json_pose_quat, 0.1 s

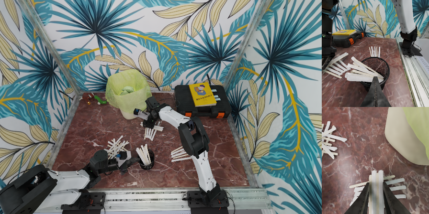R 410 21 55, 14 49 -86, 95 -30 -1, 27. L 165 45 106, 25 -94 -21, -97 -25 -3, 0. Camera -95 -62 877, 62 -2 -79, -2 -100 1
{"right": {"position": [0.410, 0.021, 0.055], "rotation": [0.159, -0.778, -0.571, -0.208], "gripper": 0.027}, "left": {"position": [0.165, 0.045, 0.106], "rotation": [0.374, 0.611, -0.483, 0.504], "gripper": 0.000}}

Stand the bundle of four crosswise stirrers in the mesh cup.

{"right": {"position": [0.411, 0.022, 0.054], "rotation": [0.159, -0.778, -0.571, -0.207], "gripper": 0.016}, "left": {"position": [0.163, 0.048, 0.093], "rotation": [0.371, 0.628, -0.485, 0.482]}}
